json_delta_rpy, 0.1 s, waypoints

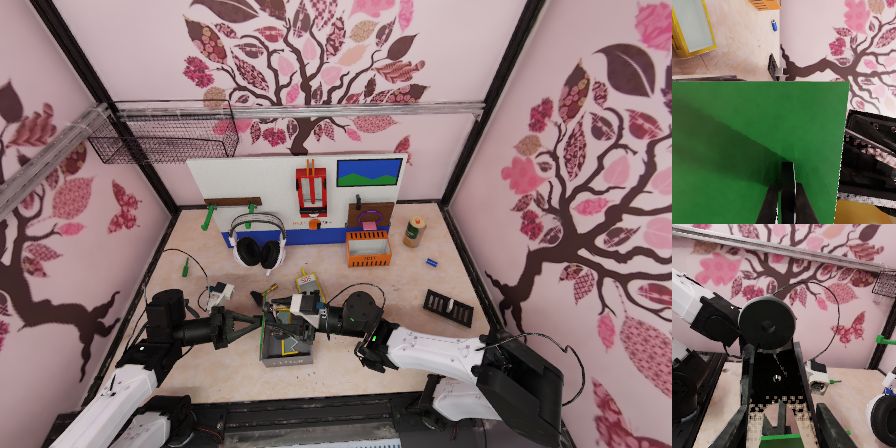R 167 59 262, 14 99 9, 98 -15 15, 44. L 186 129 172, 20 -96 -21, 1 -21 98, 8. Camera -73 -51 817, 66 -4 -75, -5 -100 1

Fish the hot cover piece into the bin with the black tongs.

{"right": {"position": {"x": -1.0, "y": -1.0, "z": -34.8}, "rotation": {"roll": -2.8, "pitch": 1.6, "yaw": -0.5}, "grip": 0.60}, "left": {"position": {"x": 0.2, "y": 0.3, "z": 0.0}, "rotation": {"roll": 0.0, "pitch": -0.1, "yaw": 0.3}, "grip": 0.00}}
